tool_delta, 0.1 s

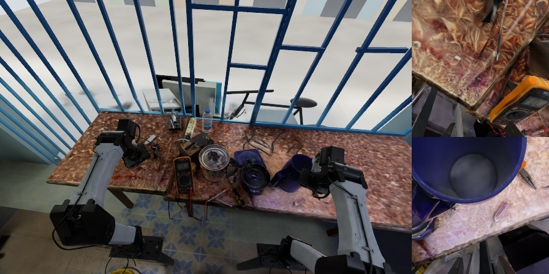R 434 644 299, 16 93 32, 89 1 -46, 33. L -267 645 406, 9 95 29, 82 -24 52, 46. Camera 858, 2 76 65, 100 -2 0

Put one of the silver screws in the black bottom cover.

R486526540489507535485 L493510561504496443475
